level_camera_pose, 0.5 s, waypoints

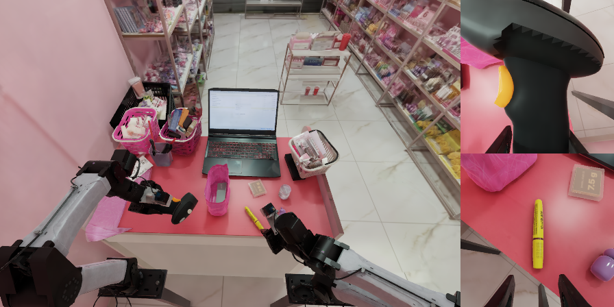R 121 730 261, -40 73 56, 83 2 56, 43. L -245 646 313, 53 85 4, -24 20 -95, 51. Camera 804, -1 77 64, 100 2 0
R530682315460573556583502556043 L439661328553585504476520405051

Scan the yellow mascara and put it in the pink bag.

R526684321457567561583502556044 L439661328553585504476519405046
